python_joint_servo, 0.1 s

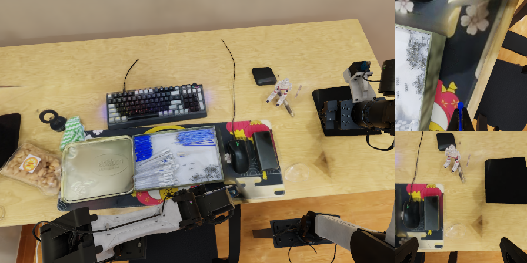R joints -12 76 97 -83 -5 -11, 276 -355 637, 47 -1 -88, 0 -100 1, 95. L joints -75 92 55 -39 -14 1, 122 10 389, 30 -17 -94, -93 -28 -25, 5. Camera 9 28 1214, 39 -2 -92, -7 -100 -1
right.servo_j([-0.205, 1.333, 1.691, -1.448, -0.083, -0.188])
right.gripper.move(0.095)
left.servo_j([-1.317, 1.603, 0.966, -0.677, -0.253, 0.020])
left.gripper.move(0.005)

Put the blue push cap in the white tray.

left.servo_j([-1.190, 1.610, 1.065, -0.723, -0.188, 0.259])
left.gripper.move(0.000)
